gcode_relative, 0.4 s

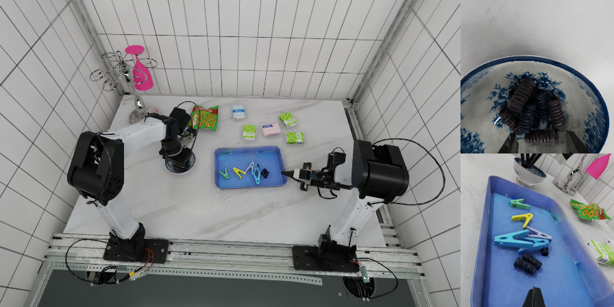R 285 -193 52, 26 95 -18, 88 -15 46, 0. L 308 200 62, 9 -3 -100, -43 -90 -1, 41. Camera -176 -15 833, 57 3 -82, 5 -100 -1

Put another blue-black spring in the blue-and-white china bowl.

T2 G91 G1 X7.3 Y-29.2 Z39.5 A-2.5 B1.0 C14.9 S40.1
